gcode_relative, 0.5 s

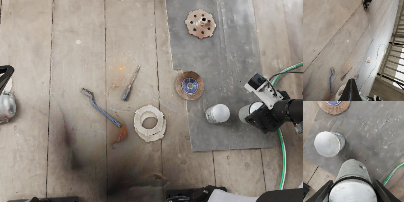R 261 -392 127, 11 13 -99, 60 -80 -3, 67. L 364 277 184, 67 -46 -59, 48 -34 81, 0. Camera 178 21 767, 18 -15 -97, -3 -99 15

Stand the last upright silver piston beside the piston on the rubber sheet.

T1 G91 G1 X3.9 Y-12.1 Z-46.6 A0.0 B-0.3 C-1.0 S26.8
